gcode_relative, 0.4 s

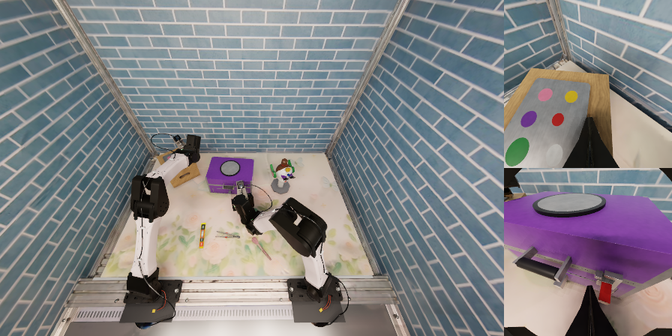R 397 -10 60, 90 21 -39, 23 -97 0, 0. L 610 306 118, 61 56 -56, 69 -73 3, 0. Camera -54 -58 801, 64 -1 -77, -1 -100 1

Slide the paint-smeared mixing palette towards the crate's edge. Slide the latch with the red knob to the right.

T1 G91 G1 X0.4 Y0.0 Z-0.1
T2 G91 G1 X-12.2 Y16.3 Z0.0 A-0.1 B0.0 C0.1 S0.0
